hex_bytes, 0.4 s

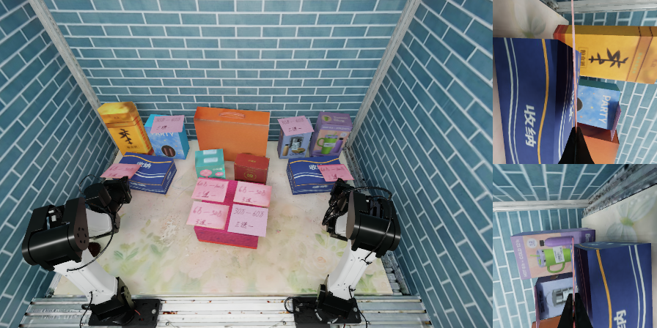R 379 767 552, 25 19 95, -6 98 -18, 1. L -464 758 551, -5 25 97, -7 -97 24, 1. Camera 874, 1 77 64, 100 -1 0

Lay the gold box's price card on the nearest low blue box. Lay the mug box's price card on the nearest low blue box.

7FE80F8008047F0801FFF8017308227E17F37FCFFF
